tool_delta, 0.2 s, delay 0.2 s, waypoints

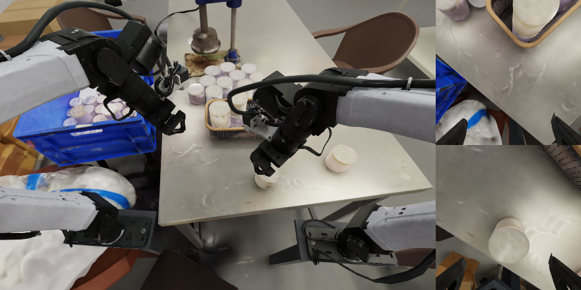R 123 451 251, -14 99 9, 73 4 68, 91. L -139 389 340, 24 93 27, 75 0 -66, 91. Camera 562, -2 83 55, 100 3 0

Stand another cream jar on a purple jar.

R494504506496498501501 L500500500501501500501
